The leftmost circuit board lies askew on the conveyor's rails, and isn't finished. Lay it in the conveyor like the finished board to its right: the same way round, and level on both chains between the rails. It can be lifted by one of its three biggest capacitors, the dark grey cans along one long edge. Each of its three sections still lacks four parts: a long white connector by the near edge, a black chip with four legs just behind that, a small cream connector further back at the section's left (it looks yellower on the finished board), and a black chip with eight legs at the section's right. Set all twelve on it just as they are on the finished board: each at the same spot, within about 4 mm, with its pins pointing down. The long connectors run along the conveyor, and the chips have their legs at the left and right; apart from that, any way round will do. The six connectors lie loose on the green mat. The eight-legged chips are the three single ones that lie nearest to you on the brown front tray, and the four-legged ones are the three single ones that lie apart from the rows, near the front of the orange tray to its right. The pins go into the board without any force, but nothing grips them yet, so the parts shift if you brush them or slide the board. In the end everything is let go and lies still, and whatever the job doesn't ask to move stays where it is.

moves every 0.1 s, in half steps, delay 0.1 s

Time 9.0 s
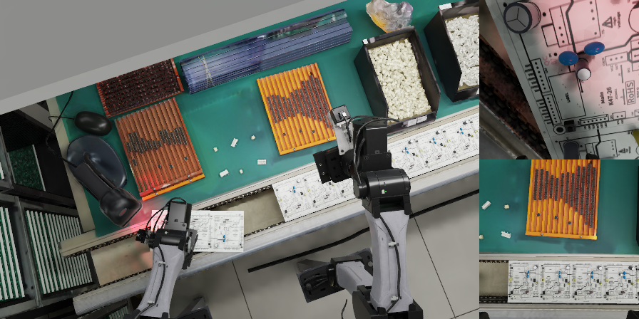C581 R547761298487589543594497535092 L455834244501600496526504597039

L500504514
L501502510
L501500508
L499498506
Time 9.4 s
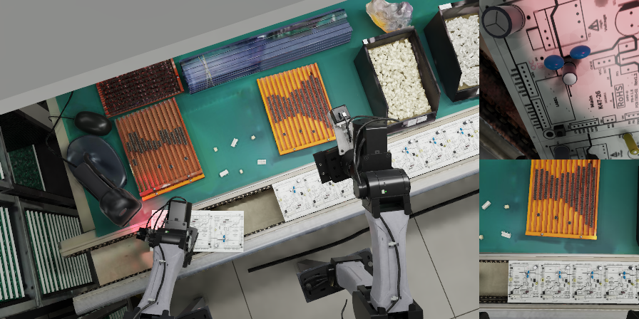C581 R547761298487589543594497535092 L455834246502600497526502597039

L499498504
hold
hold
L498498502502500500462
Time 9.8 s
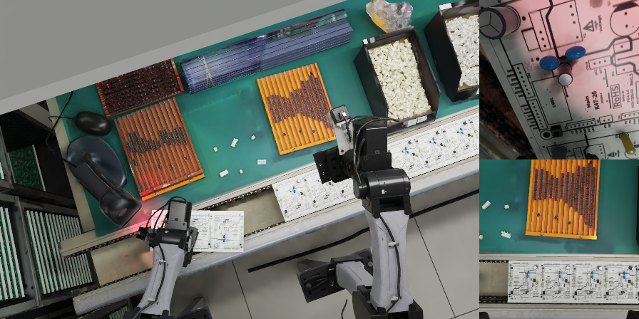C581 R547761298487589543594497535092 L455834246502600498526502597039

L498498502502500500462
L498498502502500500484
L500498500500500500490
L500498502500500500490
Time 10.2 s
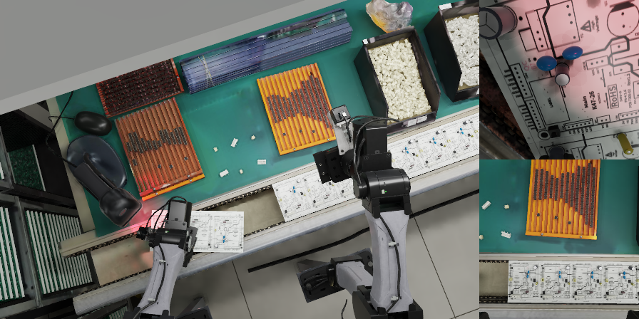C581 R547761298487589543594497535092 L455834246502600498526502596011

L500498500500500500490
L502474500
L504452499500502500490
L501448504500516500490
L500450512502530500490
L498462514502542500490
L500472514500548502490
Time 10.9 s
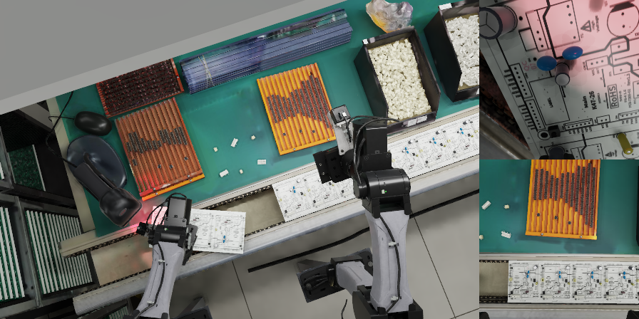C581 R547761298487589543594497535092 L456830248502600498534501594011

L500478516500550502490
L499482518500552502490
L499486520498552502490
L501488520498552502490
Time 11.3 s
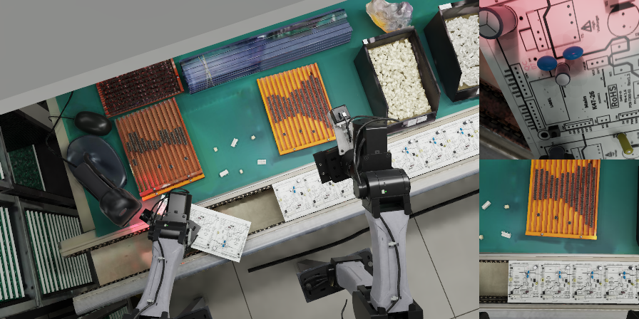C581 R547761298487589543594497535092 L456828251501600499555501584011

L505488523498552502490
L505488523498554502490
L507488523498554502490
L511488524500554502490
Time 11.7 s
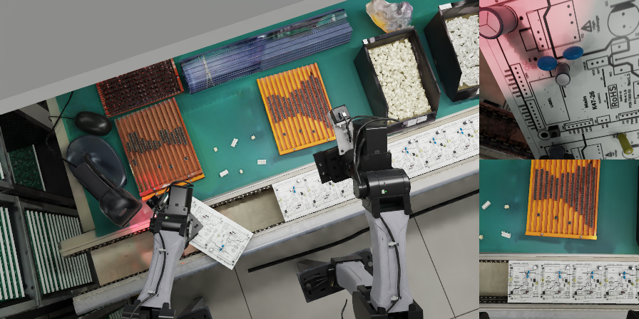C581 R547761298487589543594497535092 L456828255500600498573501568011

L513488522500554502490
L517488525500554500490
L516488527500554500490
L518490527500554500490
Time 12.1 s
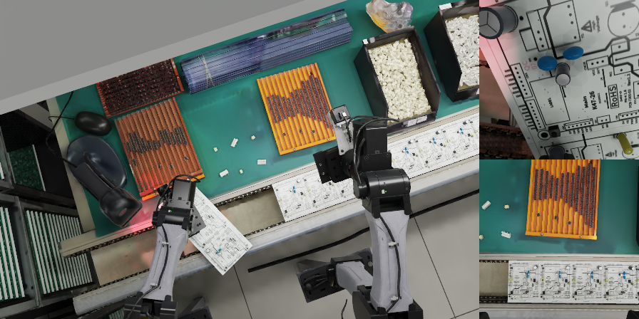C581 R547761298487589543594497535092 L457828258499600498588502548011

L521490525500554502490
L523490526500556502490
L523490526500554500490
L523490526498554500490
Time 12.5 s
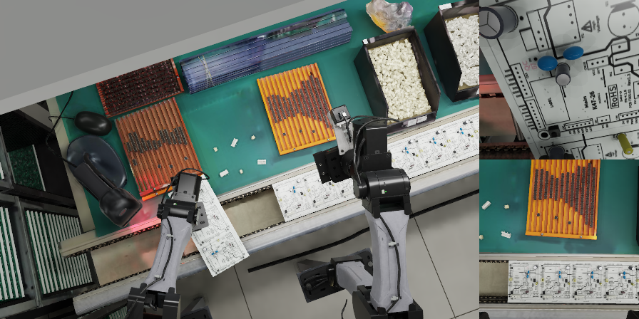C581 R547761298487589543594497535092 L460828262498600499597502524011

L523490524498554500490
L527490522498554500490
L527490520498554502490
L530490519498554502490
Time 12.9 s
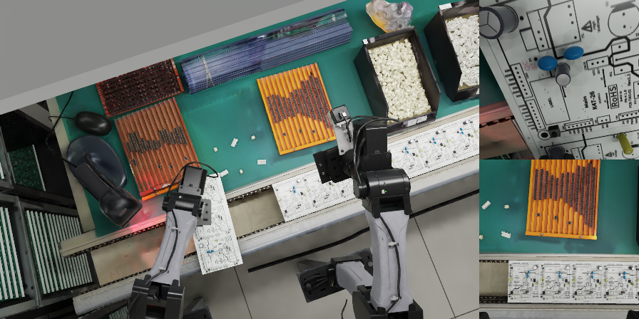C581 R547761298487589543594497535092 L463829266498600500600502499011

L530492519498554502490
L530492517498554500490
L532492519498554500490
L534492519498554500490
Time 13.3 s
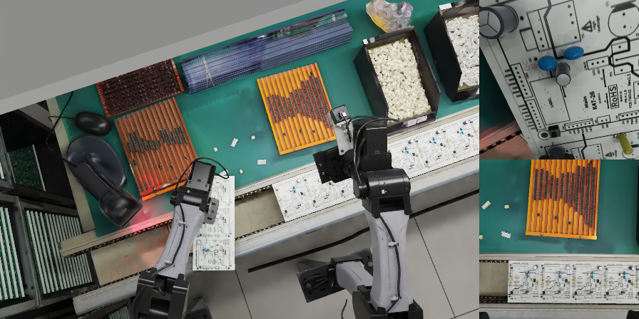C581 R547761298487589543594497535092 L467829269497600500596503473011

L536492519498554500490
L536492515498554500490
L534492513498552500490
L535494511498552500490
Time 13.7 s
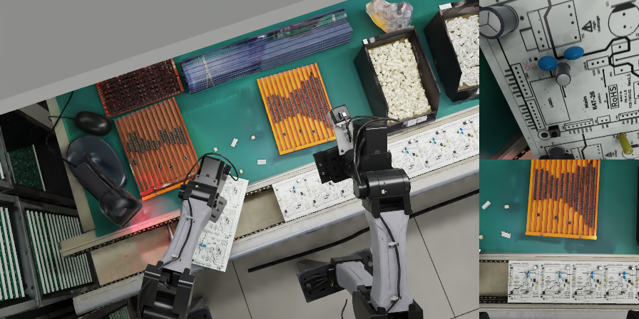C581 R547761298487589543594497535092 L471829273497600501586503450011

L537494510498552500490
L539494510498554500490
L539494508498554500490
L539494508498554500490
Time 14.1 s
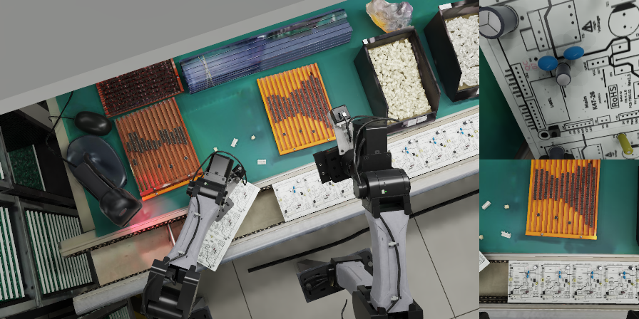C581 R547761298487589543594497535092 L476830274497600502571503430011

L540494506498554500490
L540496506496552501490
L530494502496538499490
L526494500496536499490
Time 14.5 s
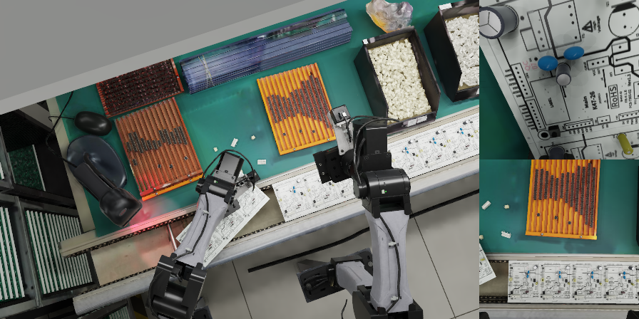C581 R547761298487589543594497535092 L481830276498600503551504414011

L523494495496534499490
L527494498496534499490
L525494498496524499490
L525494498496524499490
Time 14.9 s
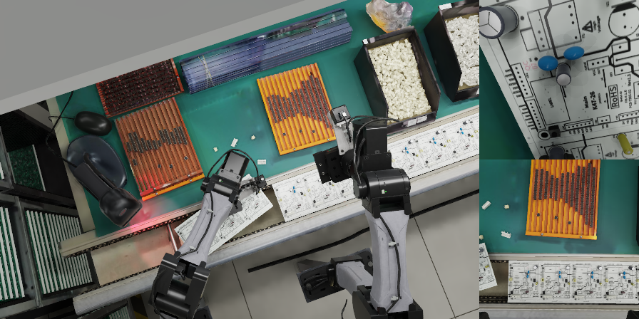C581 R547761298487589543594497535092 L484830277498600503538504407011

L523494495496524499490
L525496494496528499490
L525496494496526499490
L519494495496518499490
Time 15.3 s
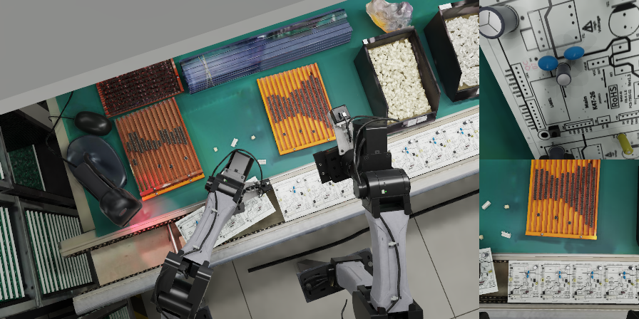C581 R547761298487589543594497535092 L486831277498600503527504404011

L515492496498512500490
L511492496498506498490
L509492495
L509492495
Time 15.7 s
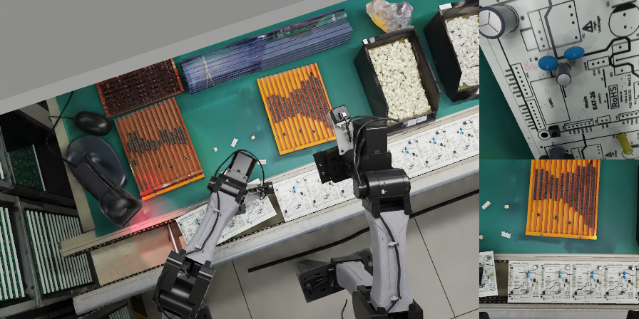C581 R547761298487589543594497535092 L487831277498600503522504402011

L509492495
L509492495
L507492497
L504494499
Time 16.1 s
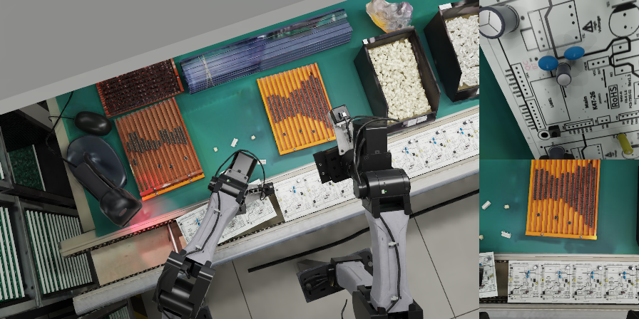C581 R547761298487589543594497535092 L487831276497600503521504402011

L502496498
hold
hold
hold
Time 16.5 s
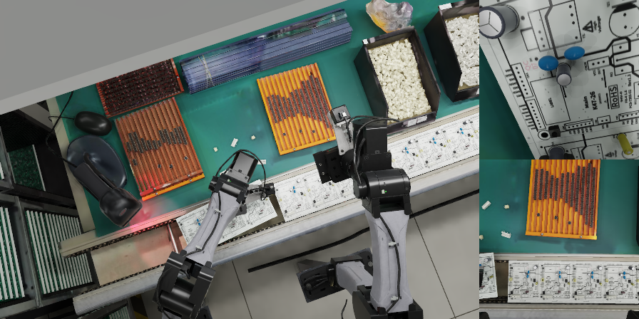C581 R547761298487589543594497535092 L487830276497600503521503402011

L512500500500514500490
L522502499500528500490
L522510499500526500490
L512522500498518500490
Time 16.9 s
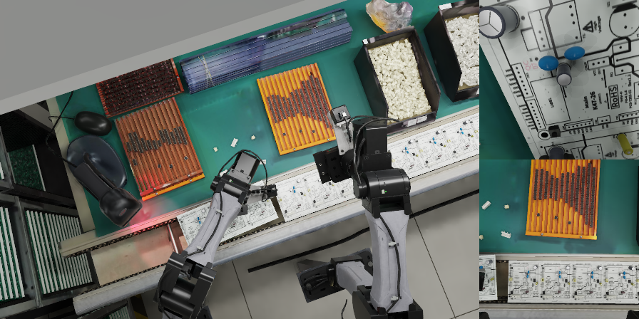C581 R547761298487589543594497535092 L489830276498600503514504401011

L502530500498508500490
L500534502
L500528502
L500532502
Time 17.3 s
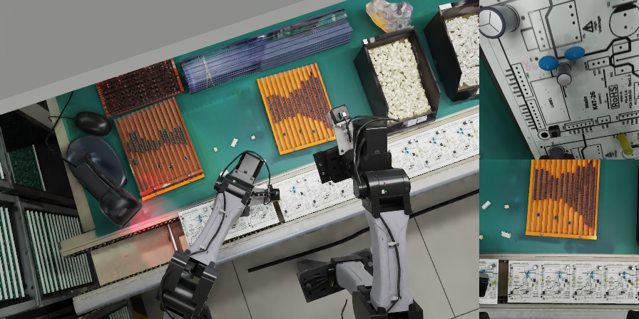C581 R547761298487589543594497535092 L490831276497600503508503400011

L500536500
L498540500
L497538495
L497534495
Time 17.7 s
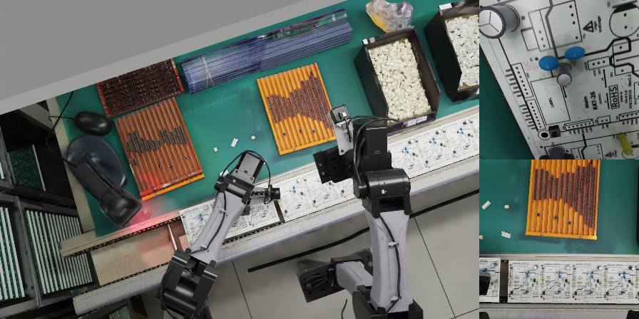C581 R547761298487589543594497535092 L491832277498600504508504400011

L497530495
L497528495
L497528495
L495528493
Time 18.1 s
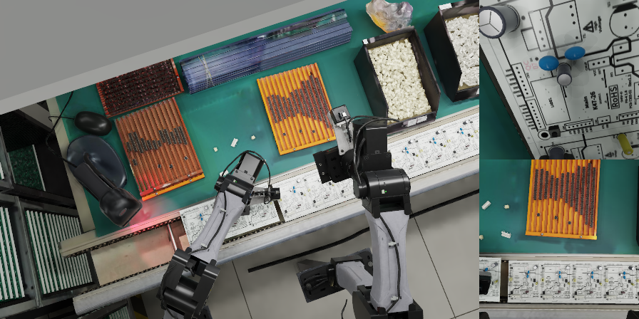C581 R547761298487589543594497535092 L491833277498600504508504400011

L497524493
L498514498
L500504502
hold
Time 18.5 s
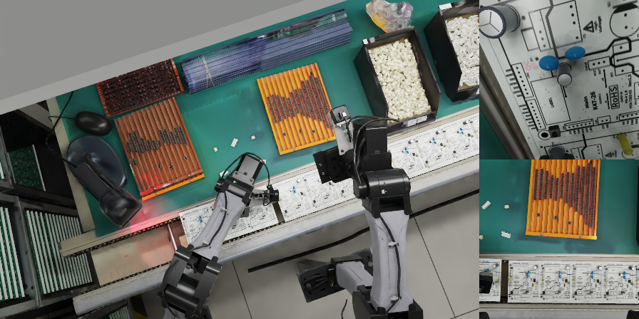C581 R547761298487589543594497535092 L490836276498600503508503400011

hold
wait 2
L501496490498498500490
L504496484
L505494481496496499490
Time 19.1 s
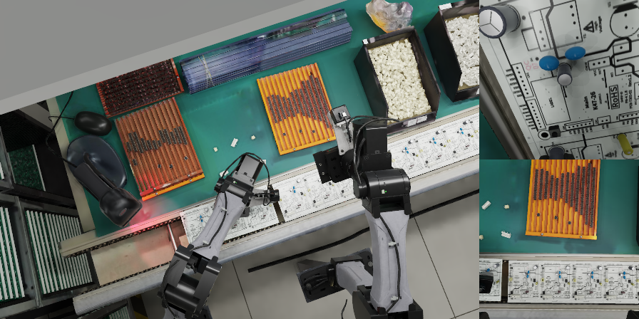C581 R547761298487589543594497535092 L490836276498600503508503400011

L505492481
L507490477
L510492471494496499490
L511492467492496499490
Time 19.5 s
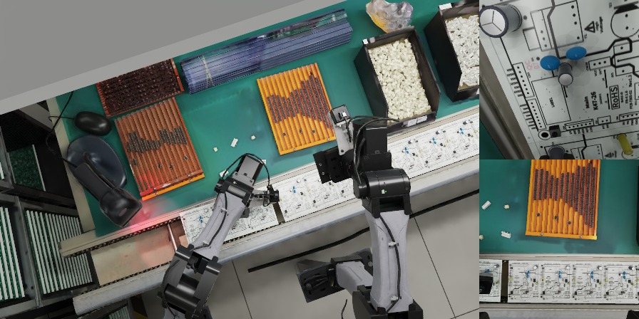C581 R547761298487589543594497535092 L490837275498600503508503400011

L511492467492496499490
L511492467492496499490
L511492467492496499490
L509492469492496499490
